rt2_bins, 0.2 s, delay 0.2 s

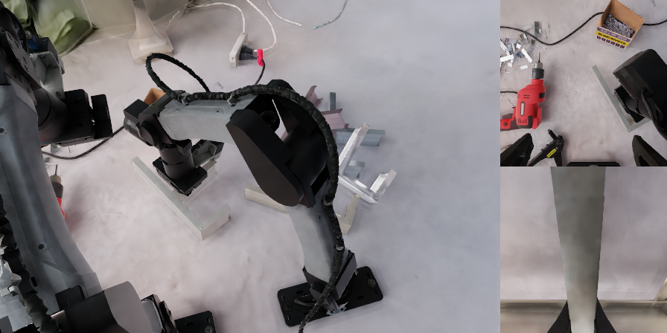R 291 69 56, 2 2 -100, -85 -53 -3, 15. L 270 201 313, 47 -2 -88, -2 -100 1, 93. Camera -123 31 712, 55 -15 -82, -26 -96 0

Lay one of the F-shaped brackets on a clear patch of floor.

0 127 127 124 127 129 128 255 128 128 128 128 128 128 0
